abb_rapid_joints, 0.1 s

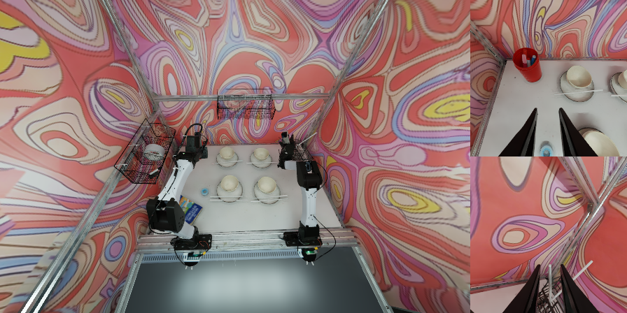R joints 3 134 84 66 29 -36, 626 -354 213, 87 -44 23, -49 -74 46, 29. L joints -7 88 84 -36 -6 -5, 447 271 264, 77 0 -64, 1 -100 1, 30. Camera -125 76 882, 64 -2 -76, -3 -100 0
T_ROB_R: MoveAbsJ [2.8,134.1,84.4,65.5,28.6,-36.3], vmax, fine, tool0;
T_ROB_R: g_MoveTo 29.2;
T_ROB_L: MoveAbsJ [-7.1,88.2,84.4,-35.7,-5.7,-4.6], vmax, fine, tool0;
T_ROB_L: g_MoveTo 30.3;

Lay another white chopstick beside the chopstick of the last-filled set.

T_ROB_R: MoveAbsJ [2.7,134.5,84.5,64.6,28.9,-36.9], vmax, fine, tool0;
T_ROB_R: g_MoveTo 29.7;
T_ROB_L: g_MoveTo 30.4;
